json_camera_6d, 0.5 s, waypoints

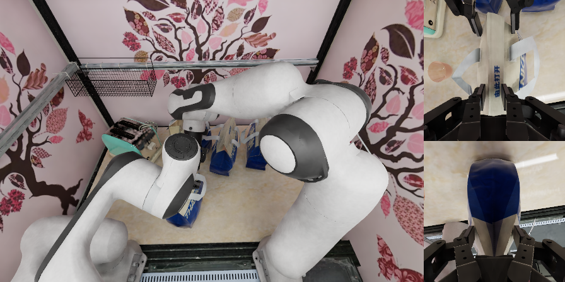R -93 106 784, -13 97 22, 97 17 -15, 54. L -112 157 673, -16 45 88, 95 31 1, 24. Camera 881, -1 -65 -76
{"right": {"position": [-0.093, 0.106, 0.784], "rotation": [0.185, -0.194, 0.963, 0.974, 0.165, -0.154], "gripper": 0.054}, "left": {"position": [-0.112, 0.157, 0.673], "rotation": [0.273, -0.838, 0.473, 0.950, 0.314, 0.008], "gripper": 0.024}}

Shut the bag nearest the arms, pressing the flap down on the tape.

{"right": {"position": [-0.092, 0.106, 0.783], "rotation": [0.190, -0.202, 0.961, 0.974, 0.164, -0.158], "gripper": 0.014}, "left": {"position": [-0.114, 0.147, 0.655], "rotation": [0.264, -0.849, 0.458, 0.953, 0.303, 0.011], "gripper": 0.024}}
